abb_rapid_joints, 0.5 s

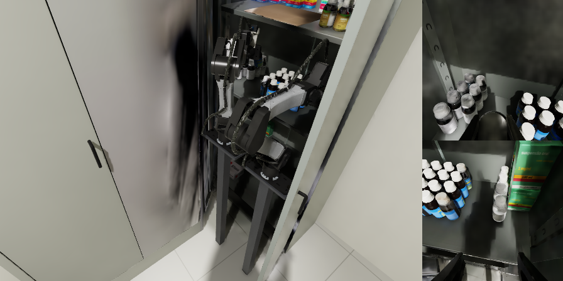R joints 0 42 40 -29 -9 -5, 277 -101 197, 84 15 -52, 17 -98 0, 56. L joints 34 76 46 21 17 2, 385 328 246, 95 29 -15, 30 -96 2, 29. Camera -564 -450 696, 48 58 -66, 77 -64 0
T_ROB_R: MoveAbsJ [-0.1,42.4,39.7,-28.9,-8.7,-5.4], vmax, fine, tool0;
T_ROB_R: g_MoveTo 55.7;
T_ROB_L: MoveAbsJ [34.2,76.0,46.4,20.9,16.8,1.6], vmax, fine, tool0;
T_ROB_L: g_MoveTo 29.1;

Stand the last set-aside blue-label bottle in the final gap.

T_ROB_R: g_MoveTo 56.4;
T_ROB_L: MoveAbsJ [21.0,71.7,43.4,23.1,7.3,0.7], vmax, fine, tool0;
T_ROB_L: g_MoveTo 0.0;
